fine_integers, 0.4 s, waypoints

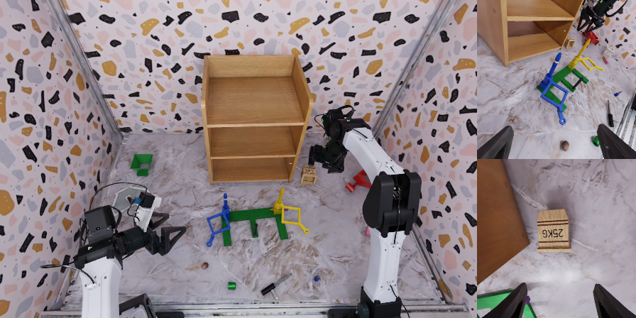R 462 -245 127, 19 7 -98, -23 -97 -12, 67. L 219 232 192, 56 -73 -38, -64 -68 36, 83. Camera -127 69 883, 64 -3 -77, -2 -100 2
46237,-24459,12692,-30086,3740,-2718,6699,21892,23169,19231,20918,-5517,11474,8293

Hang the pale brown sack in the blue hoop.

51684,-23867,6983,-31321,2537,-2927,6614,21900,23164,19257,20887,-5527,11491,8312
